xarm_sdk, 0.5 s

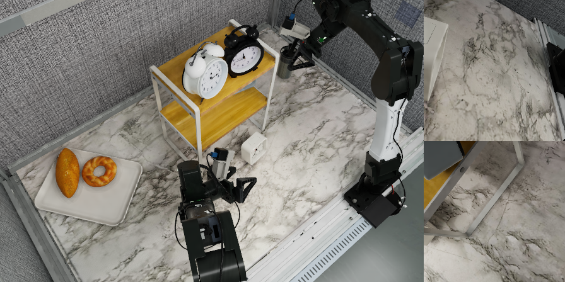R 417 -312 221, 30 57 -76, 65 -71 -27, 83. L 240 30 115, -6 -96 -28, -87 -9 48, 83. Camera -88 391 1062, 42 -33 -85, -61 -79 0
right.set_servo_cartesian([417.1, -312.5, 220.7, -160.4, -35.8, 30.6])
right.set_gripper_position(766)
left.set_servo_cartesian([239.7, 29.6, 115.2, 120.7, -56.4, -29.6])
left.set_gripper_position(766)

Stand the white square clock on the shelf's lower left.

right.set_servo_cartesian([417.0, -312.5, 220.5, -160.4, -35.8, 30.5])
right.set_gripper_position(772)
left.set_servo_cartesian([295.9, -4.8, 84.7, 118.7, -78.8, -23.2])
left.set_gripper_position(758)
